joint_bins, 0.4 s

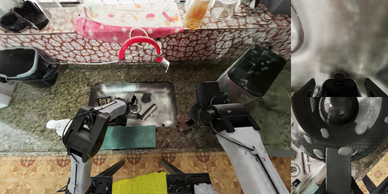R joints 3 82 72 -68 17 49, 288 -270 179, 23 -27 -93, -75 -66 1, 28. L joints -23 136 80 -40 -16 69, 355 129 -95, 1 30 -96, -100 6 1, 83. Camera 172 -26 679, 39 -2 -92, -3 -100 1

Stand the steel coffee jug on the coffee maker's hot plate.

104 129 126 136 123 107 0 128 128 128 129 128 129 215
